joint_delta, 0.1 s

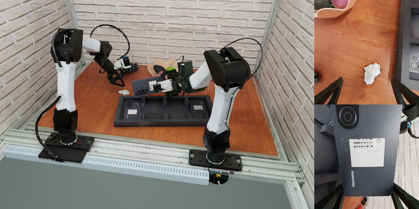R joints 29 88 37 28 -16 -90, 350 -51 132, 62 67 -40, 36 21 91, 78. L joints -3 115 84 -42 31 64, 431 192 79, 22 -53 -82, -94 -33 -5, 91. Camera -601 -174 701, 80 13 -59, 16 -99 0

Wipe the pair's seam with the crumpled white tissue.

R502494493577521506460 L504508489475506508501
